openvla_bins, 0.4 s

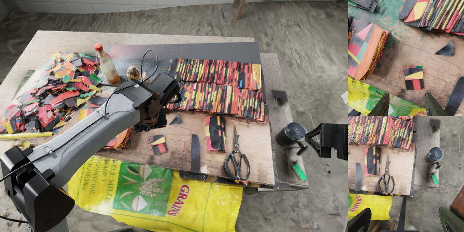R 360 53 414, 1 2 100, 100 6 -1, 92. L -85 24 622, -11 22 97, 97 -18 15, 50. Camera 700, 0 -50 -87

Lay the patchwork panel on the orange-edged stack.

128 128 128 128 128 128 255 148 168 163 136 133 120 216
